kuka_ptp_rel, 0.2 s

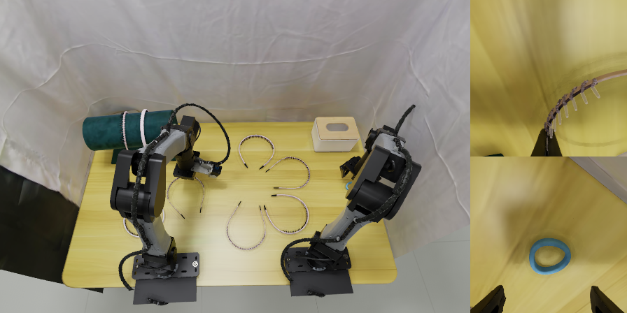R joints -35 100 63 -56 0 25, 231 -391 43, -4 3 -100, -87 -49 2, 78. L joints -13 101 64 -53 0 91, 292 165 39, -1 0 -100, -97 24 1, 3. Camera -161 26 925, 51 -2 -86, -5 -100 0

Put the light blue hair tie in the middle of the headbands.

R: PTP_REL {A1 -0.03, A2 -0.13, A3 -0.14, A4 0.17, A5 -0.03, A6 0.06}
R: GRIP(78.0)
L: PTP_REL {A1 -0.01, A2 0.08, A3 -0.15, A4 0.18, A5 0.00, A6 -0.01}
L: GRIP(0.0)
